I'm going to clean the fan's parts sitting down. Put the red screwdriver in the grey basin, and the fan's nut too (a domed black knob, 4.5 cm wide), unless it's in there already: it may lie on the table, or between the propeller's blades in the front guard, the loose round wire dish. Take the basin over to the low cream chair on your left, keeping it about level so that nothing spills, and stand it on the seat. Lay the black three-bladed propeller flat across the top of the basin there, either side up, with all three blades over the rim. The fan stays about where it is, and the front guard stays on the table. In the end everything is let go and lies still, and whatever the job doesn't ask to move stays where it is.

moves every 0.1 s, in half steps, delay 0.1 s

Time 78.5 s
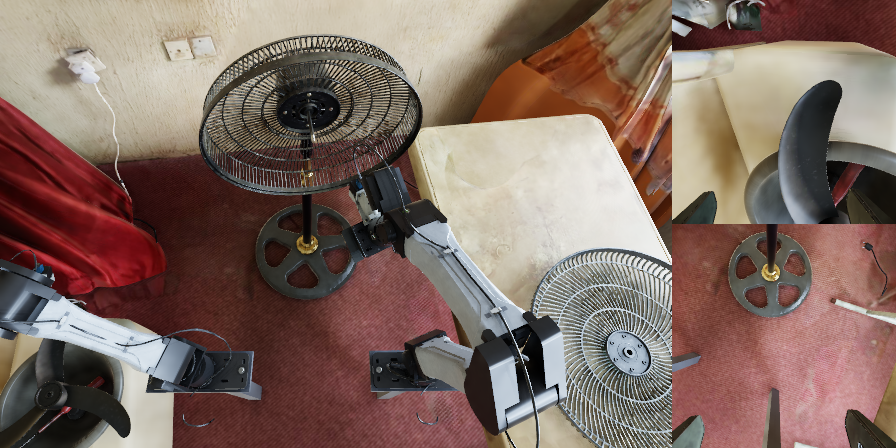C562 R522680341484591537589498545089 L328726304472596498596528499081

L541472491
L516474497
L497472505505496505500
L495470505505496505500
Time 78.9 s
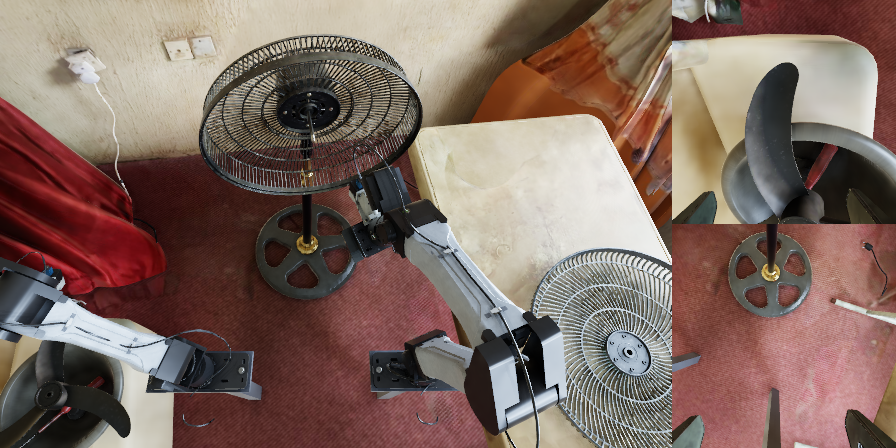C562 R522680341484591537589498545089 L334727302477597497597523499081

L495470505505496505500
L495470505505496507500
L493470505505496507500
L493470505505496507500
L493470505505496507500
L493470505505496507500
L493470505505496507500
L493470505505496507500
L493470505505496507500
L493474505505498505500
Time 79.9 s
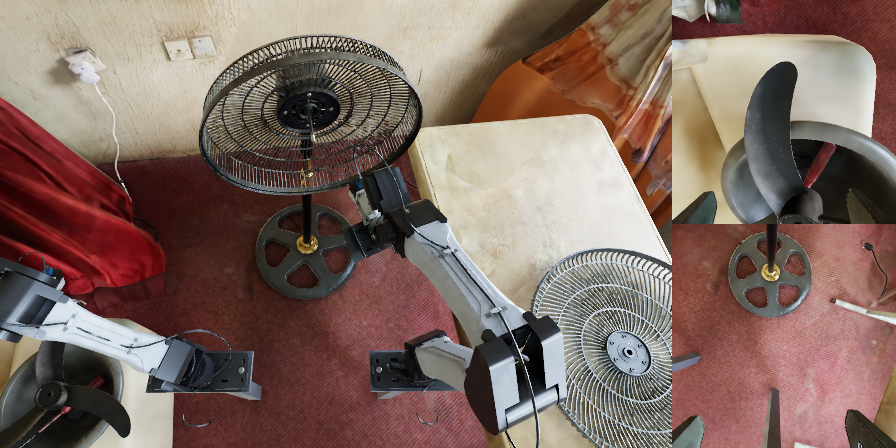C562 R522680341484591537589498545089 L334725302475597497597525500081

L497486505
hold
hold
hold
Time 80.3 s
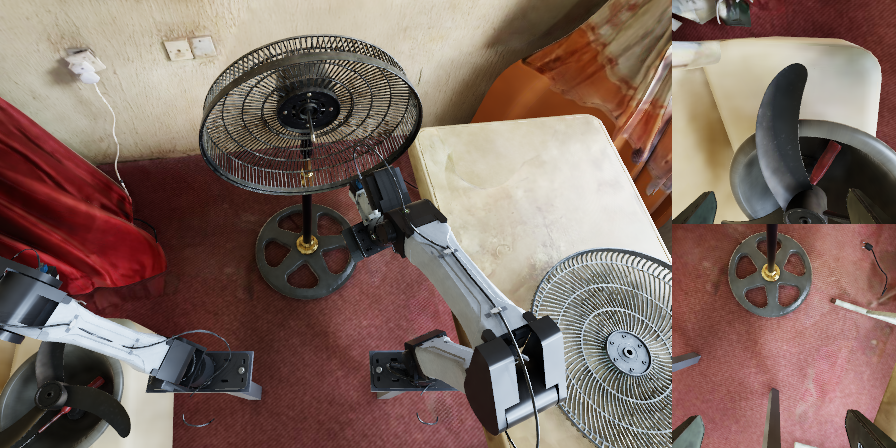C562 R522680341484591537589498545089 L333723302474597498597526500081

hold
hold
hold
hold
hold
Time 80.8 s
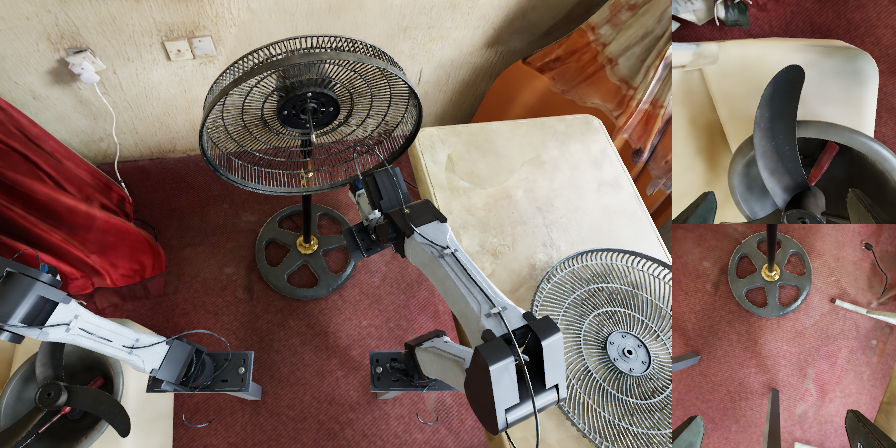C562 R522680341484592537589498545089 L334723302474597499597526500081

hold
hold
hold
hold
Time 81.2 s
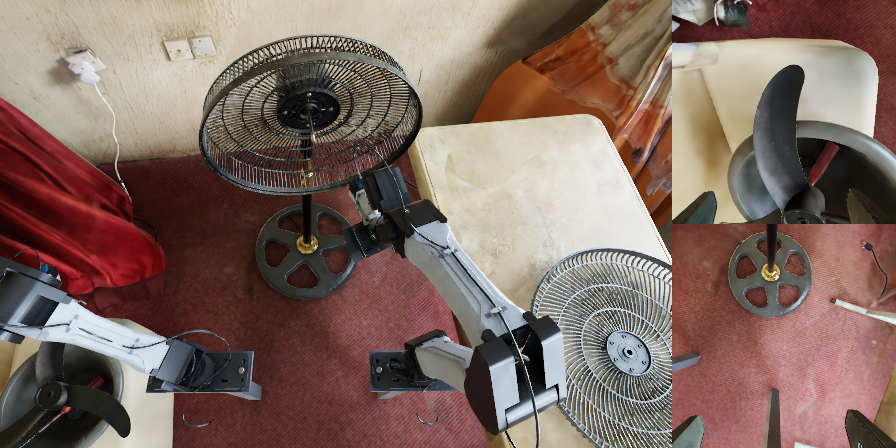C562 R522680341484592537589498545089 L334723302475597499597525500081

hold
hold
hold
hold
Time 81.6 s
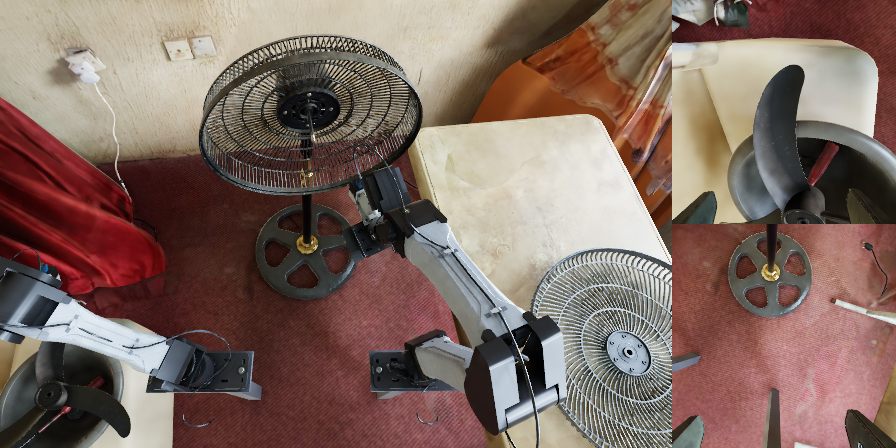C562 R522680341484592537589498545089 L334723302475597499597525500081

done
